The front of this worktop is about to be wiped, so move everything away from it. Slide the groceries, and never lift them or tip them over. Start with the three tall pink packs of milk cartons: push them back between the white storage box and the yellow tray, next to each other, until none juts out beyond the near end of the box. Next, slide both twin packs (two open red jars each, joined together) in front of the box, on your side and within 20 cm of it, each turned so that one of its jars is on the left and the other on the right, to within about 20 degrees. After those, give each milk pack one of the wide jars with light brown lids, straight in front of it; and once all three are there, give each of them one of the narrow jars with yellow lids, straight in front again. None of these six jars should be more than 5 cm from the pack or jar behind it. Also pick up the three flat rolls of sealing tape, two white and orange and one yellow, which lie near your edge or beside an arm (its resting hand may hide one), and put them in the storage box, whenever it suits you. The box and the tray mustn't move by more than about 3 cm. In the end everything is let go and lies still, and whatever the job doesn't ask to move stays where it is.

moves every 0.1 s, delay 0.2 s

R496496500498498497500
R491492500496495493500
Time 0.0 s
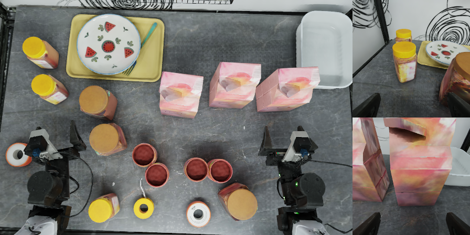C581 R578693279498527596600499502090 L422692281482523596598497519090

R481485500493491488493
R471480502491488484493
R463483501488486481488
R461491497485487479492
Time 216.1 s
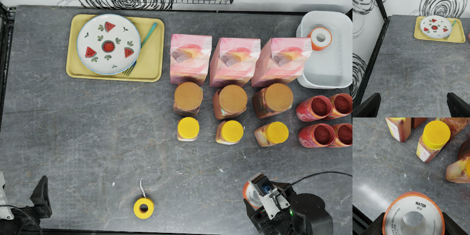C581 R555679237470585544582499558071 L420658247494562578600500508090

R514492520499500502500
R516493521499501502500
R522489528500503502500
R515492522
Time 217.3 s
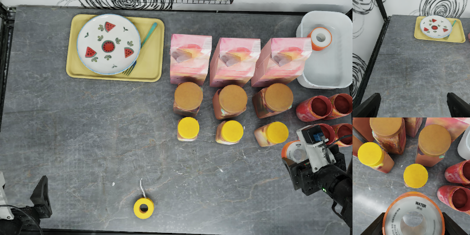C581 R578672261480586546592500540071 L420658247494562578600500508090

R516499528501504502500
R517498530501504502500
R523498537501506502500
R518500530501505502500
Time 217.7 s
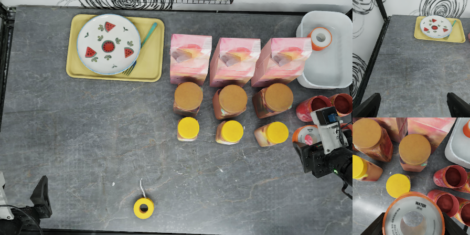C581 R585671270483586548594500534071 L420658247494562578600500508090

R518502530501506502500
R519503531500507502500
R524503539500508502500
R520505530500507501500
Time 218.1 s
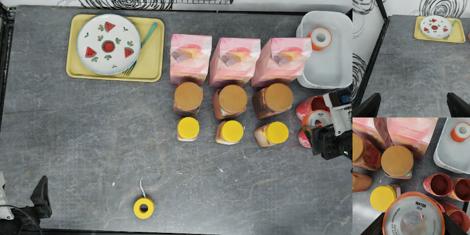C581 R592670280485586549596500529071 L420658247494562578600500508090

R520507529500507501500
R520508530499508501500
R525508539500509501500
R520510530499508501500
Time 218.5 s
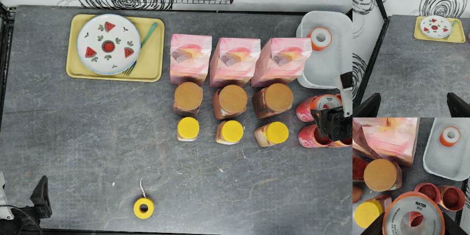C581 R598671290488585550597500523071 L420658247494562578600500508090

R520514528498508501500
R520514530499508501500
R523515537499509500500
R519516527498508501500
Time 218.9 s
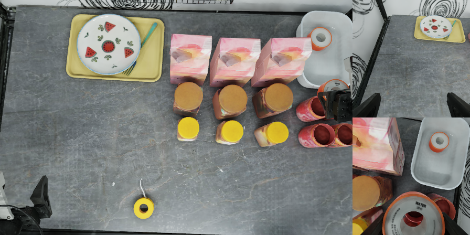C581 R604672300491585552599500517071 L420658247494562578600500508090

R518519527498508501500
R518521529498508501500
R521523535499509501500
R516523526498508501500
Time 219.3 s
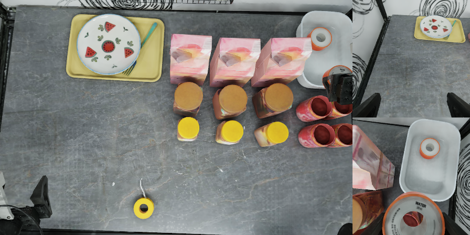C581 R610675310495585552599500510071 L420658247494562578600500508090

R514529523497508501500
R514531525497508501500
R515534532498509501500
R510531523498507501500
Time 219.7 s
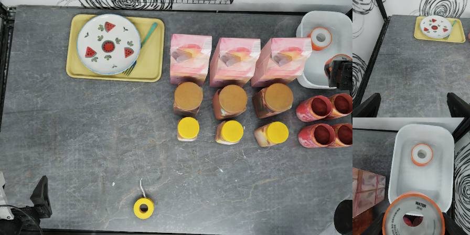C581 R615680319498585553600500504071 L420658247494562578600500508090

R506538517497506501500
R505540516498506501500
R505536518499505500500
R503540519499503500500
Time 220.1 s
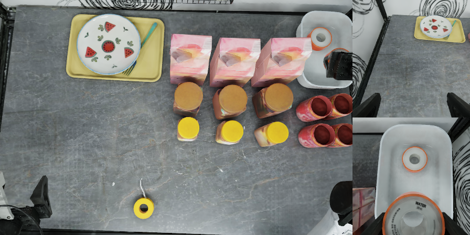C581 R619688326501586552600500497071 L420658247494562578600500508090

R500541518
R498539518
R498539518
R498537517
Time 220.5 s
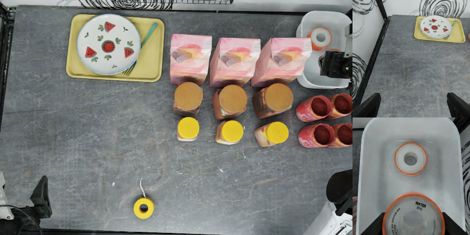C581 R620699330502587550600501494071 L420658247494562578600500508090

R499535517
R499530515
R499527514
R498521510
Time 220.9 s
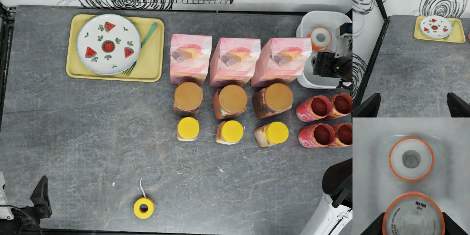C581 R620708333502587550600501494071 L420658247494562578600500508090

R497515508
R497512505
R497510505
R497511504500500500514
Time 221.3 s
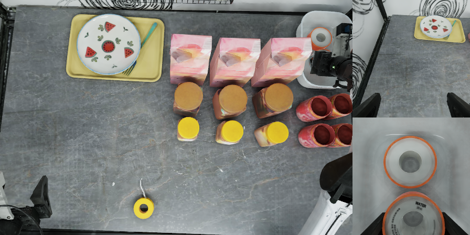C581 R621712335503586551600501494071 L420658247494562578600500508090

R497511503500500500509
R497511502500500500505
R498510500
R499510498
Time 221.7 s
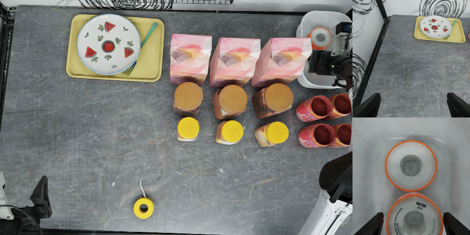C581 R620712337503585552600500494081 L420658247494562578600500508090

R500509496
R500508496
R499494490
R499481484
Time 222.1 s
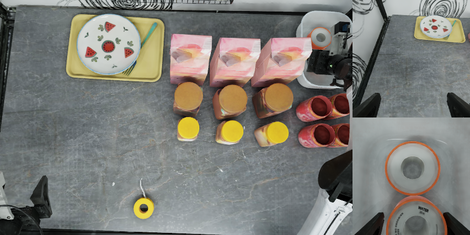C581 R620713337503585552600500494081 L420658247494562578600500508090

R499464480
R499447479
R501435482
R502429484504500499500
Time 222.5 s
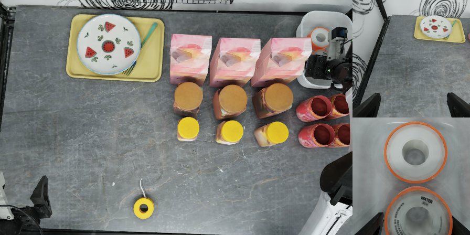C581 R619715334502587549600501493081 L420658247494562578600500508090

R502443487503500499500
R501461490
R501475492
R502479495
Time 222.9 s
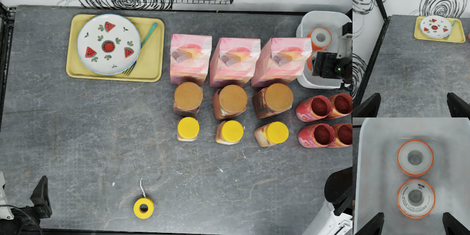C581 R618701330503586550600501493081 L420658247494562578600500508090

R503478497
R503477498
R503477499503499499500
R503477501504499499500
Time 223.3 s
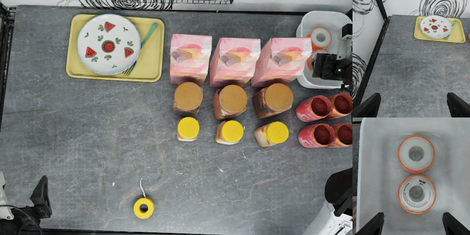C581 R617702329502587548600501493081 L420658247494562578600500508090

R502480502504499499500
R501488502
R499498501
R498506500
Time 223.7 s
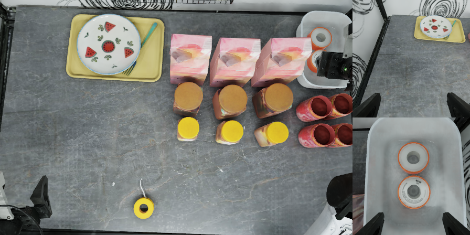C581 R619695328503586551600500493081 L420658247494562578600500508090

R498507499
R499507499
R499507499
R499507499
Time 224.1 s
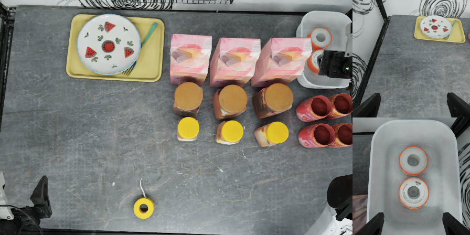C581 R618694329503585552600500494081 L420658247494562578600500508090

R500507499
R500507499
R500507499
R500507499
R500505500
R500504500
R500503501
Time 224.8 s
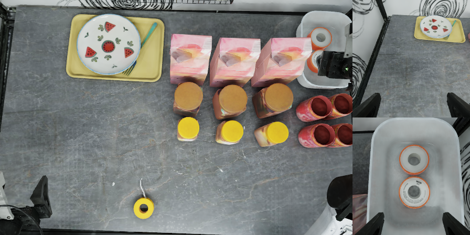C581 R618695328503586551600500494081 L420658247494562578600500508090

R500503501
R500503501
R496492492
R492482484
R487473473501499500500
R484456468504499499500
R484445468508498499500
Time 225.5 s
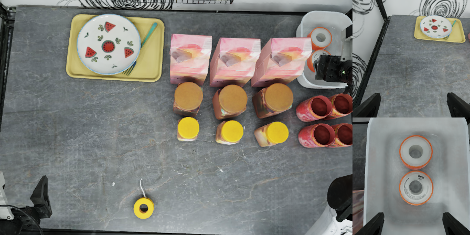C581 R617698325501588547600502494081 L420658247494562578600500508090

R489450482509499498500
R487461481508498498500
R484472476505498499500
R479477465503498500500
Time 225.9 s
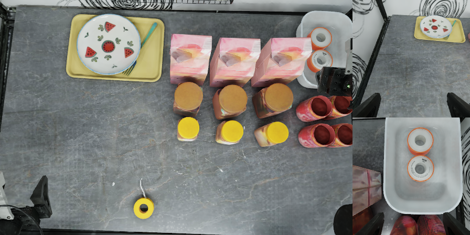C581 R613687315501587550600501495081 L420658247494562578600500508090

R482474476504498499500
R480470478507497499500
R479472476507497499500
R475478466505497500500
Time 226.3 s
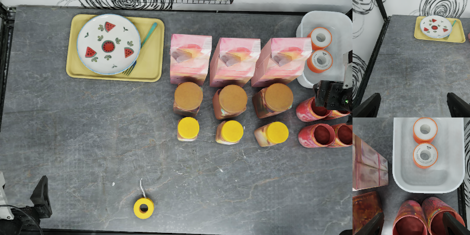C581 R609685305501587549600502495081 L420658247494562578600500508090

R480478475505498499500
R479478477506498499500
R478480474505498499500
R475484466504499500500
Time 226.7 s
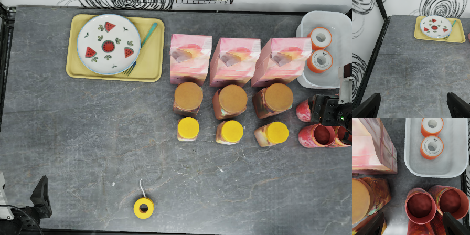C581 R603681295500586551600501498081 L420658247494562578600500508090

R480483474504500500500
R480484475504500500500
R479487472504500500500
R475490464
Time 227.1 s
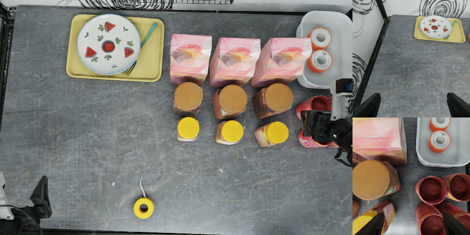C581 R596679287498585552600502501081 L420658247494562578600500508090

R482489473503500499500
R482488474504501499500
R481493471502501499500
R476496463
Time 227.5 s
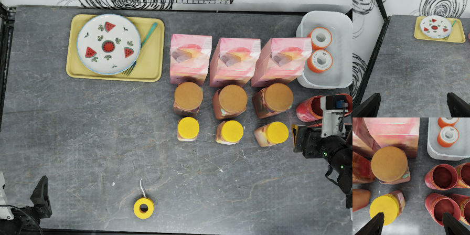C581 R588676277496583555600502503081 L420658247494562578600500508090

R482493472502501499500
R483494472502502499500
R481497469
R476500463501502499500
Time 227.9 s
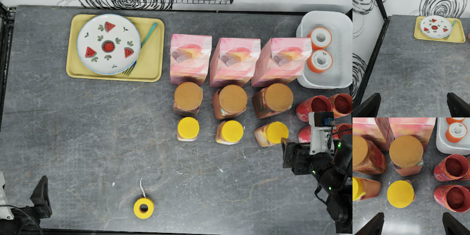C581 R580675269495582556600502506081 L420658247494562578600500508090

R484498471
R486498471501503499505
R484500471500503499505
R477503464
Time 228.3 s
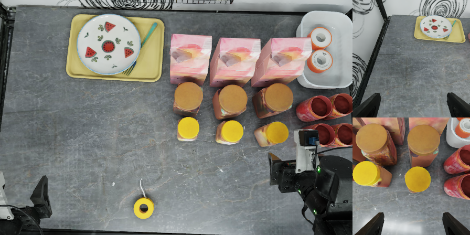C581 R572675260493582557600503509081 L420658247494562578600500508090

R484501471500503499500
R487501473501505498500
R486503472501506498500
R480505467501505498500
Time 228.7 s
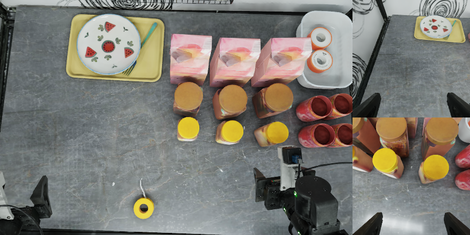C581 R563675251490581558599503512085 L420658247494562578600500508090

R489502475502506498500
R492502477502508498500
R490503477502508498500
R482505471503507498500
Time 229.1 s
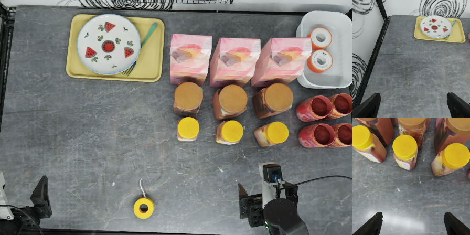C581 R553677242489581557599503516085 L420658247494562578600500508090

R491503479503508499500
R493503482504510499500
R491503483504510499500
R481504478505507498500
